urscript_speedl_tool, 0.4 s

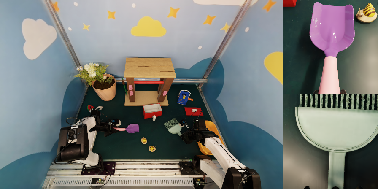R 327 837 306, -23 91 35, 85 1 53, 51. L -152 813 338, 78 61 11, 15 -1 -99, 22. Camera 884, 2 77 64, 100 -2 0

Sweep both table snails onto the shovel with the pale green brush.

speedl(in_tool([-0.003, 0.000, 0.056, 0.00, -0.01, -0.01]), a=5) # right
rq_move(110) # right
speedl(in_tool([0.000, 0.000, 0.000, 0.00, 0.00, 0.00]), a=5) # left
rq_move(243) # left
